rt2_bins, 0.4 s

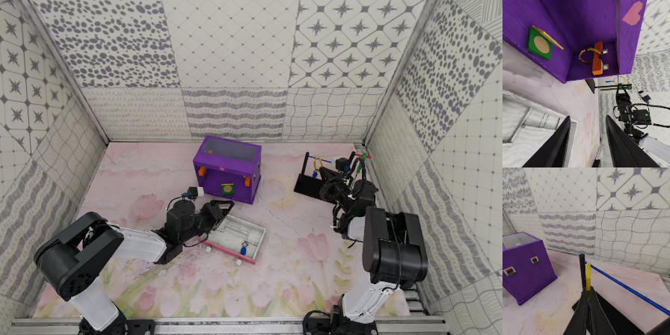R 443 -302 175, 92 38 -9, 38 -93 -3, 4. L 333 14 119, 64 -71 -31, 1 -39 92, 49. Camera -117 -56 884, 63 -1 -78, -1 -100 1

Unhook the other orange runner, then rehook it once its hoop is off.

0 128 128 128 128 128 128 255 137 115 124 91 139 168 119
